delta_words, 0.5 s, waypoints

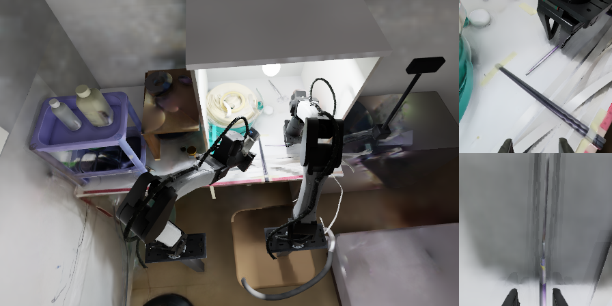R 227 915 561, -8 100 3, -3 3 -100, 28. L 61 824 462, 55 63 55, 70 0 -71, 36. Camera 938, -2 87 49, 100 2 0

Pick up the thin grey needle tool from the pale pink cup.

R down 24 near 4 tipnear 2 close 1 L right 0 ccw 1 close 1
